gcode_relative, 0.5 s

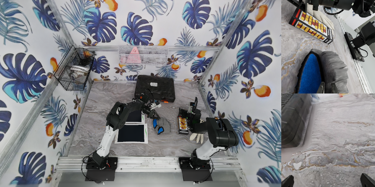R 390 -330 55, 88 -2 -47, -10 -99 -13, 91. L 303 -92 75, -44 -85 -30, -72 14 68, 9. Camera -104 64 905, 62 -1 -79, 0 -100 1

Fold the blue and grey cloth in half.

T2 G91 G1 X0.3 Y0.0 Z0.1 A0.0 B-0.1 C0.5 S30.0
